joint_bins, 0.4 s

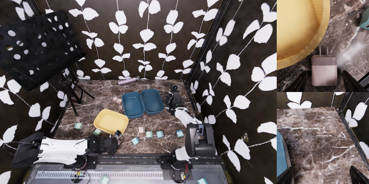R joints 2 85 49 -2 18 5, 417 -338 136, 76 -27 -59, -25 -96 12, 94. L joints -74 65 24 -25 -18 -32, 105 100 20, 37 -28 -89, -63 -78 -2, 65. Camera -125 -61 875, 64 0 -77, 0 -100 0

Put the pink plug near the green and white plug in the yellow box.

128 128 128 128 128 128 255 129 129 127 130 129 129 174
